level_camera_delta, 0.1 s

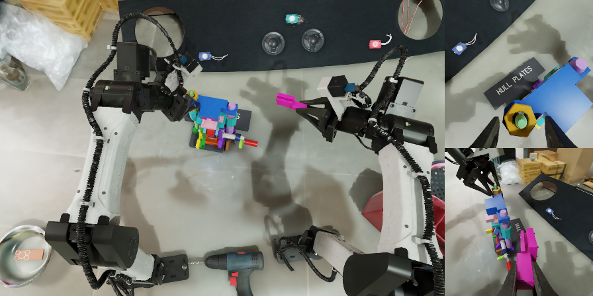R 189 534 273, -81 36 46, 49 1 87, 16. L -86 579 324, 54 74 40, 65 -7 -75, 49. Camera 829, 0 95 31, 100 0 0

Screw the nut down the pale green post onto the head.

R500500500500500500484 L487483509496449510501
